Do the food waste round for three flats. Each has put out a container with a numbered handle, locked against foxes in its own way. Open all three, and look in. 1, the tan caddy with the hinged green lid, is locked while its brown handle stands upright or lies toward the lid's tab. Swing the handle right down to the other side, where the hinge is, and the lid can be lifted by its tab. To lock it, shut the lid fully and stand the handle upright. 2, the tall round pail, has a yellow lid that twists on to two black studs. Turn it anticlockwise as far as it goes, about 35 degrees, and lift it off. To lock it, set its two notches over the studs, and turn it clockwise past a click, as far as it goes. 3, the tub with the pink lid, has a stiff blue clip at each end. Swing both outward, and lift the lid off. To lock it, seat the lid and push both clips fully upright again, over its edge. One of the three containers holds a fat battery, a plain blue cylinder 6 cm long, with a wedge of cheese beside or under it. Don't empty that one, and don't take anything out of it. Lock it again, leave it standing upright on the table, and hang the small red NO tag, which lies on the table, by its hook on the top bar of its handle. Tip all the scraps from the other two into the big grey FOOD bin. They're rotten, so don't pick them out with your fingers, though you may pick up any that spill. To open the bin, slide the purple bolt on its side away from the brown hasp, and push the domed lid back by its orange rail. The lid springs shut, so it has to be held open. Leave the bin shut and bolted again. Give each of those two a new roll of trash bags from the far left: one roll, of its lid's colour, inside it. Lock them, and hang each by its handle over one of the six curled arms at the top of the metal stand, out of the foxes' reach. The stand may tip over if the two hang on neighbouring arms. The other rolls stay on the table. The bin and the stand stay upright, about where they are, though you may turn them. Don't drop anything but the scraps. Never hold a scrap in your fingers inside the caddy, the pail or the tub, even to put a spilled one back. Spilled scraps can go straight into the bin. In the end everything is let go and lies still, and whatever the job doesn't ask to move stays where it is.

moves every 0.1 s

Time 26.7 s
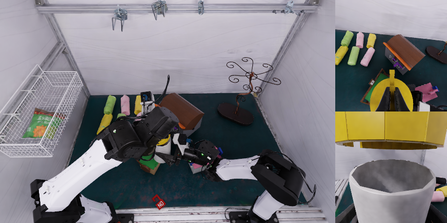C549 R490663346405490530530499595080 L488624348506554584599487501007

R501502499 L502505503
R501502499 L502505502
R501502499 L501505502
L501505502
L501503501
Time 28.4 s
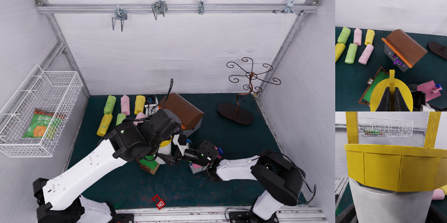C549 R491665346405491530531500595080 L490631350506557582599489500007

R499497500 L496499498
R499496500 L499499497500499500494
R499496500 L501499495
R499496500 L502498494501499500494
R499496500 L503497494502498501494
R499496500 L503499496504498504494
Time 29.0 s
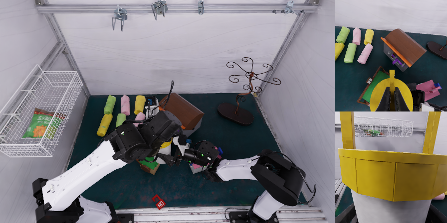C549 R491665346405491530531500595080 L491632349507557582599489499007

R499497500 L501500497507497506494
R499498500 L500501498508497507494
R499498500 L500502498508497507494
R499498500 L501502497507498506494
R499498500 L502503496505499505494
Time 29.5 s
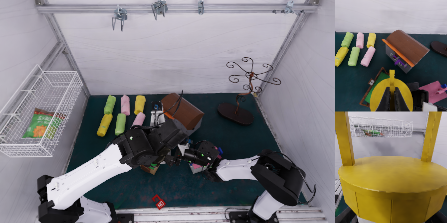C549 R491665346405491531531500595080 L493634348502553585600497499007

R499498500 L501502497503499504494
R500497500 L499501498502499502494
R500498500 L505499498502507502494
R500498500 L512497499502516501494
R500497500 L513495497501522501494
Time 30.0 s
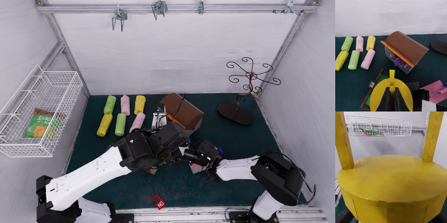C549 R491665347405491531532500595080 L494634347506550586600501493007

R500496499 L515495496500525500494
R500497499 L515495495500527499494
R500498499 L516496493501528499494
R500499498 L516497492501530499494
L515498491501530500494
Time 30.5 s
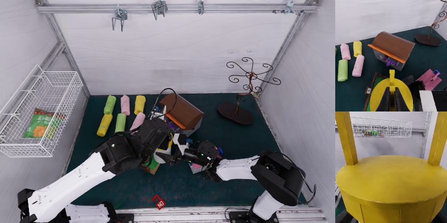C549 R491664347406491531531500595080 L495634347526550583595501470007

L514498491500529500494
L514499490500529500494
L513500489500528500494
L511501488500527501494
L510501488500524501494
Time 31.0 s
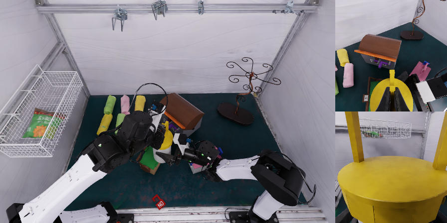C549 R491664347406490531532500595080 L495633347548550572583500444007

R500502499 L508502490500521501494
L505502493500515500494
L503502495500511500494
R499501497 L501502495500508501494
R499500496 L501501494501507502494
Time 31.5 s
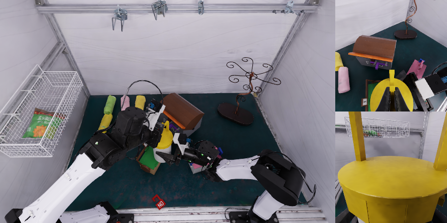C549 R491664348406490533533500594080 L495634348554550567579498438007

R499500496 L501501493501507502494
R499500496 L501501493501506503494
R499500496 L501501493501506503494
R499499496 L502501493502506503494
R499499496 L501501493502503503494
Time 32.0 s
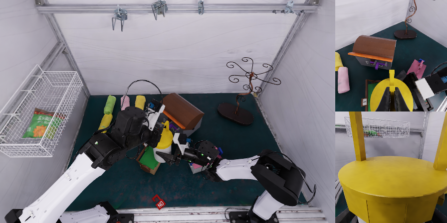C549 R491664348406490533533500594080 L495634348555550567578498438007

R499500496 L501500493501500503494
R499500496 L500500494
R499500497 L499500495
R499500497 L499500496
R499500497 L499500496
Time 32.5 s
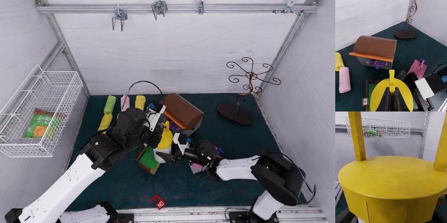C549 R491664347406490532533500595080 L495634348554550568579499438007

R499500498 L499500496
R499500498 L499500496
R499499498 L499500497
L499500497
L499500497
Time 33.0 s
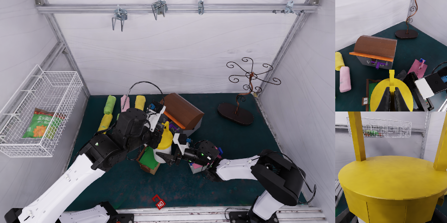C549 R491664347406490532532500595080 L495634347553550568579499439007

L499500498
L499500498
hold
hold
hold
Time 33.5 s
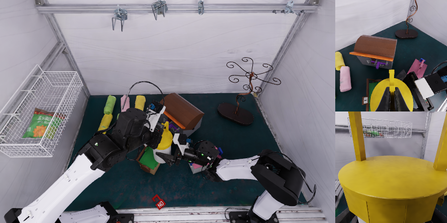C549 R491664347405490531531500595080 L495633347553550568579500439007

hold
R500501501500500500514
R500501501500500500513
R501501502500501500511
R504510514496508497500 L503490506502497493494
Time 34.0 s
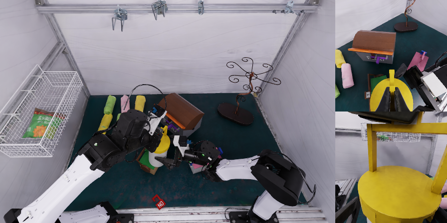C549 R489661342403487522523497597092 L494637345552556565576504435007

R504509517496510497500 L504488507502496492494
R504509517496510497500 L504489507502496492494
R516510510496508497500 L505489507503497493494
R529511503497507498500 L504489507503497494494
R536513497497505497500 L503491506503498495494
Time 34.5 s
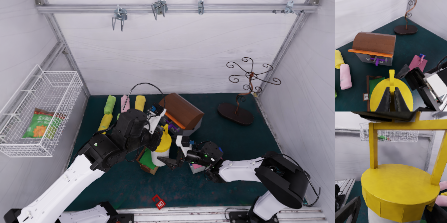C549 R494661342404487525525498597092 L495635346553553566578501437007

R537515496497504497500 L502494504502499497494
R533516500496504496500 L501497503
R532519503494506495500
R530525517490511492500
R528531528486515488500
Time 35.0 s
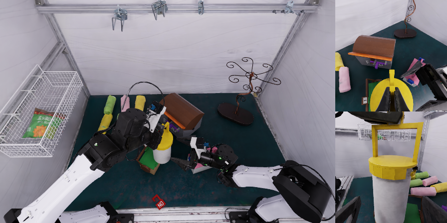C549 R506662343405489530531498595092 L495633346554551567578500437007

R520532526487513488500
R523533530486515487500
R527529534486517488500
R527524534487517489500
R529517535489519490500
